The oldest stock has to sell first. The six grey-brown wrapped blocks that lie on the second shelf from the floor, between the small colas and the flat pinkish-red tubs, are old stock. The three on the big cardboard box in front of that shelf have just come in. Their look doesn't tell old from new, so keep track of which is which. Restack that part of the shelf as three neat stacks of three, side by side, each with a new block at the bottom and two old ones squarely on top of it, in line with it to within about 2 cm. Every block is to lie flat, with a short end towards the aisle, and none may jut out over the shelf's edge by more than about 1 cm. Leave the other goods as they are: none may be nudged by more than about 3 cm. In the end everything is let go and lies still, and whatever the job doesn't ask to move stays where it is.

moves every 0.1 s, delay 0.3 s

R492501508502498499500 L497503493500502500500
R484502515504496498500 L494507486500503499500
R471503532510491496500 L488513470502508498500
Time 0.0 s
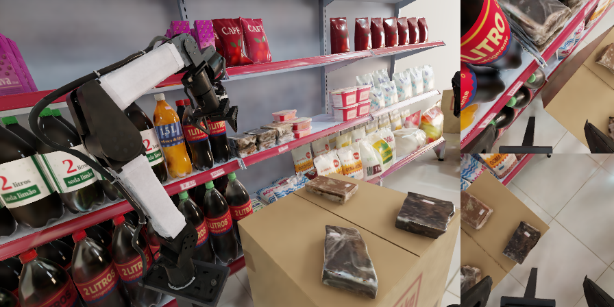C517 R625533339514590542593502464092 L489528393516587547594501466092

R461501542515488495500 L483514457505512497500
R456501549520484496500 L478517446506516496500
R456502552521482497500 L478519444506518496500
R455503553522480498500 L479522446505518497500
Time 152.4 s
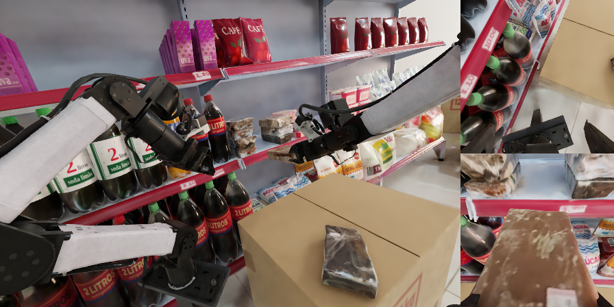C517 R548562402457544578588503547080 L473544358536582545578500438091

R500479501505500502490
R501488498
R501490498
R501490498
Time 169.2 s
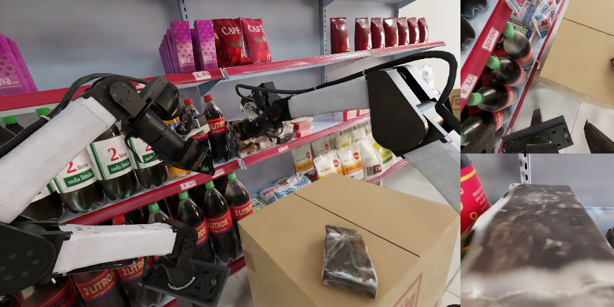C517 R507541424456537582588501547072 L473544358536582545578500438091

R500460495508500505490
R499462496508499505490
R499466496507499504490
R498472497506499504490
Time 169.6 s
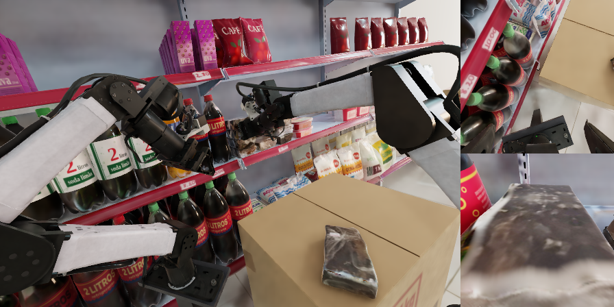C517 R509540423457538582589500546072 L473544358536582545578500438091

R498482499504499503490
R497491501
R498499502
R498501502
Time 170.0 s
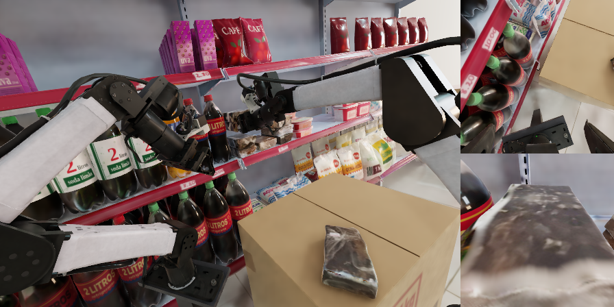C517 R509531421456531584589500546072 L473544358536582545578500438091

R498501502
R499501502
R510502508
R521505514
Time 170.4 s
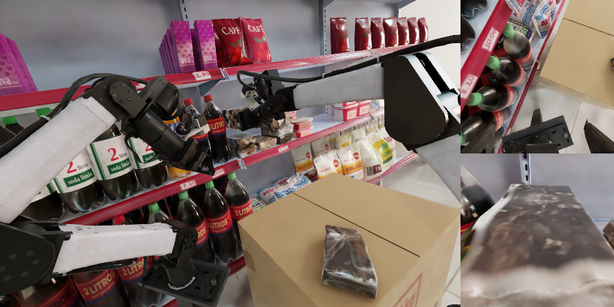C517 R509530421456531584589500546072 L473544358536582545578500438091

R534507521
R550507529
R560509534
R561511535
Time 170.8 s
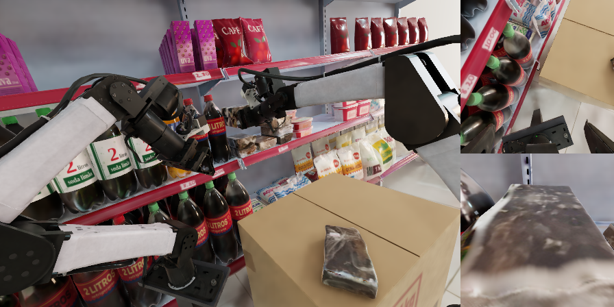C517 R510529422453529583587501549072 L473544358536582545578500438091

R545523530
R526535524497498498490
R503553518495496498490
R486568513494494497490
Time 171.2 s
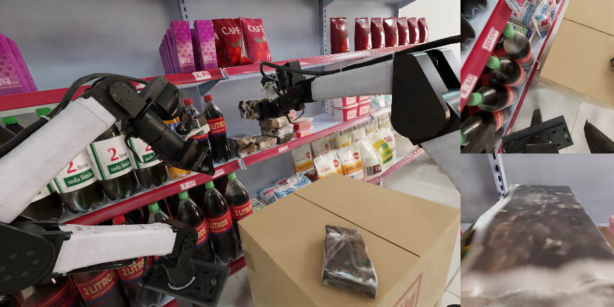C517 R529525431457527586590501544072 L473544358536582545578500438091

R477582511491494497490
R474594512487495496490
R476596517486496495490
R479591522486497495490
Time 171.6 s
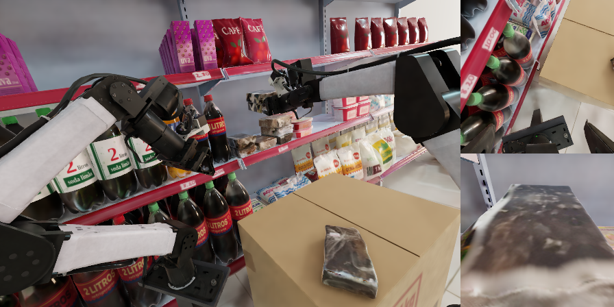C517 R535522436458518589590500543072 L473544358536582545578500438091

R485580522488498496490
R490563521491499497490
R494547514494499498490
R496536509497499499490
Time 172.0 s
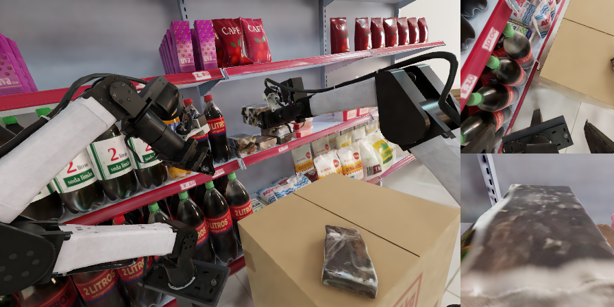C517 R528537439455524586589500546072 L473544358536582545578500438091

R497534506
R498540505
R500551504494499498490
R501561503491499497490
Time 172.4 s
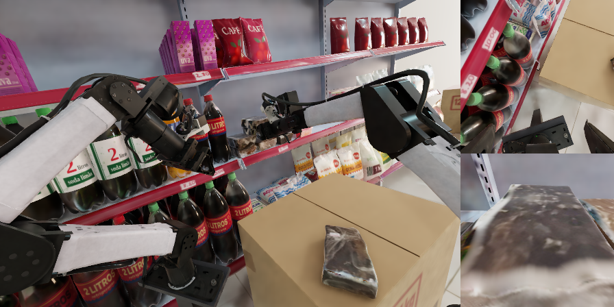C517 R527545443456527586589501546072 L473544358536582545578500438091

R501564502489499496490
R501561502489499496490
R501558502489499496490
R501558502489500496490
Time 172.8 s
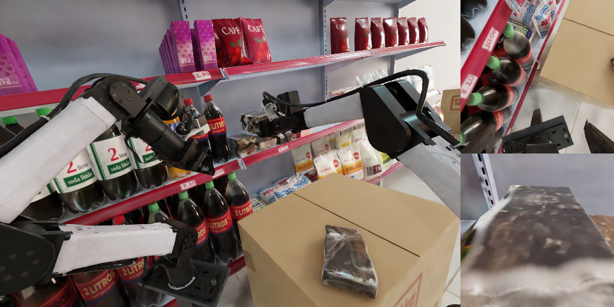C517 R526543444455521587589500546072 L473544358536582545578500438091

R501554502490500497490
R501554502490500497490
R501551502491500497490
R501550502490500496490
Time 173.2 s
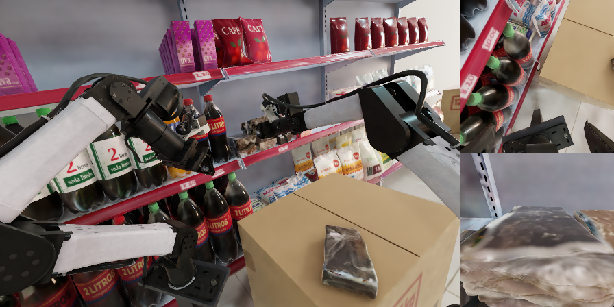C517 R526544444455522587589500546072 L473544358536582545578500438091

R501548501490499496490
R501547501490499496490
R500546501490499496490
R499544500491499496490
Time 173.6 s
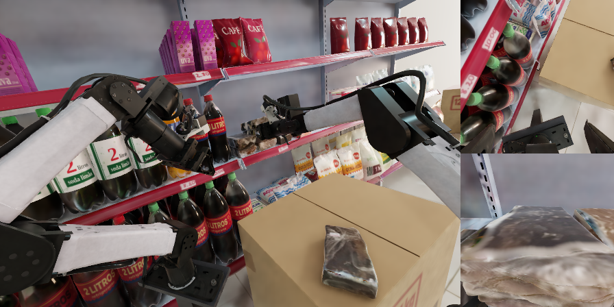C517 R526545444455520587589500546072 L473544358536582545578500438091

R499543500491499496490
R500542501491500496490
R500532501493500497490
R501520500495501498490
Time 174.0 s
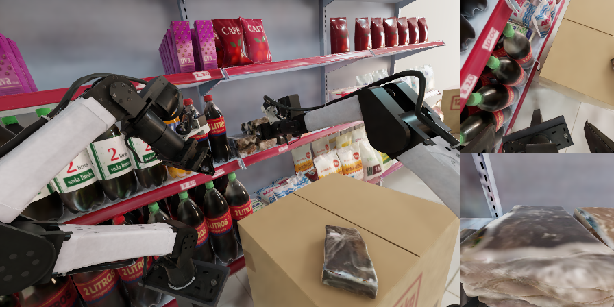C517 R526548444454522586588501547072 L473544358536582545578500438091

R501520500495501498490
R500506501495501498517
R499492501495501498517
R499486501497501499515
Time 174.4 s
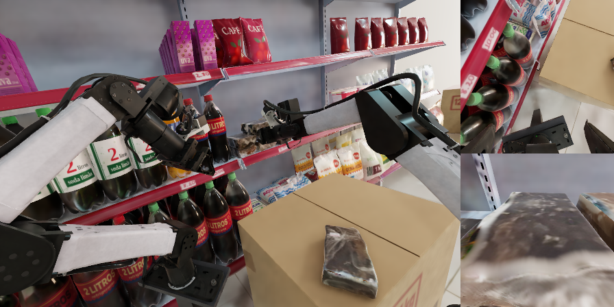C517 R526550444454523586588501547072 L473544358536582545578500438091

R499467504504501502500
R501453501508501503500
R503453500509501504500
R509454497509501504500
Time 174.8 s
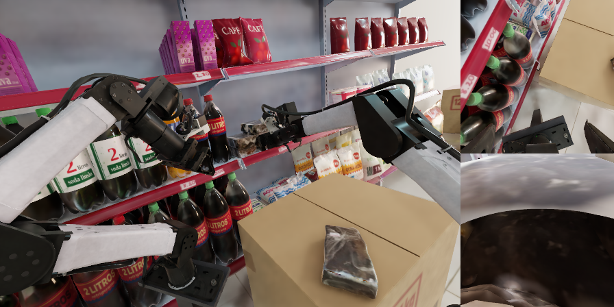C517 R526559443455536582588502547088 L473544358536582545578500438091

R515454494508502504500
R516453486508501504500
R519450481508502504500
R521445474509502505500
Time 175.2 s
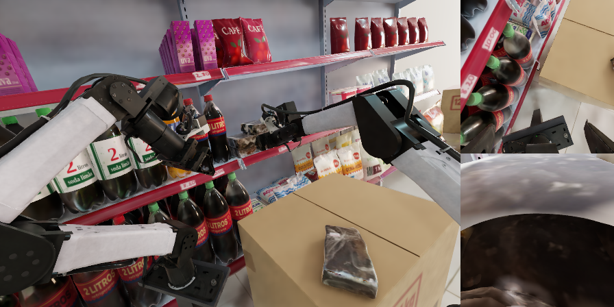C517 R527559443455537581588501548088 L473544358536582545578500438091

R523438469511502505500
R515433455511502505500
R506430446511502506500
R490422441512502506500
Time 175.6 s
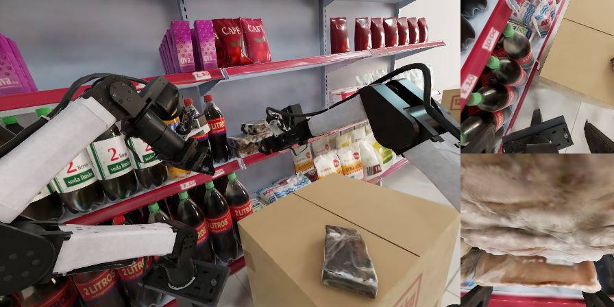C517 R530562436455539580588501548088 L473544358536582545578500438091

R475417440513502506500
R461426448513503507500
R459438458512504507500
R469457482510506507500
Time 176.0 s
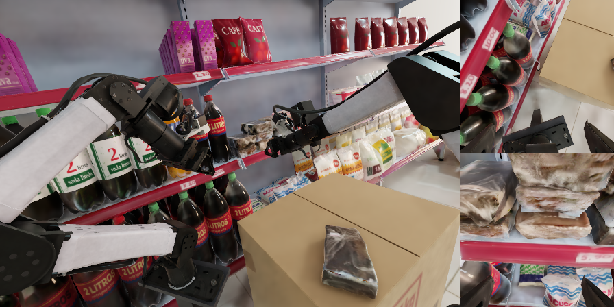C517 R532559419455541579587501549088 L473544358536582545578500438091

R478469500509508507500
R493472516509508508500
R502479523507507507500
R502469520508506507500
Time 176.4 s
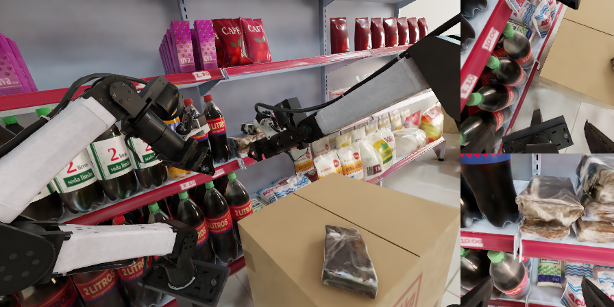C517 R516554406451538579585499553088 L473544358536582545578500438091

R501453515510505509500
R502443513512505509500
R503443512511505509500
R503446511511505509500
